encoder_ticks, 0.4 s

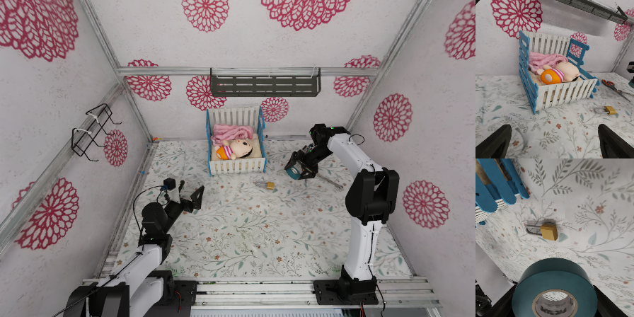R joints 4 126 114 -77 -31 26, 420 -183 130, -2 52 -85, -36 -80 -48, 71. L joints 1 63 10 46 25 -10, 322 236 182, 91 -41 -8, -39 -90 19, 92. Camera -57 52 804, 64 1 -77, 0 -100 -1
2097,3481,3344,1169,1691,2341,71,2058,2763,2167,2576,2327,1938,92

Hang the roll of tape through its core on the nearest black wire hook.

2165,3431,3324,1165,1524,2321,30,2036,2768,2164,2658,2418,1904,92
